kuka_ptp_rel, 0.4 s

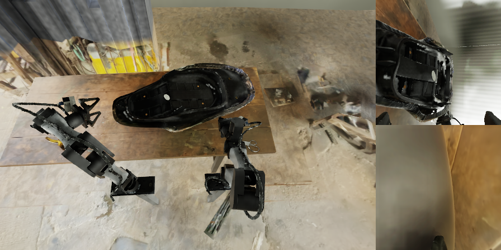R joints -9 57 12 17 -18 77, 301 -223 95, 87 18 -46, -43 -15 -89, 0. L joints 51 91 78 -79 73 11, 297 344 264, 74 -61 -29, 13 -29 95, 92. Camera -184 -27 989, 46 -2 -89, -5 -100 0

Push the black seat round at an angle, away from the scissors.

R: PTP_REL {A1 -2.00, A2 11.47, A3 5.83, A4 3.09, A5 -3.99, A6 -0.83}
L: GRIP(93.1)
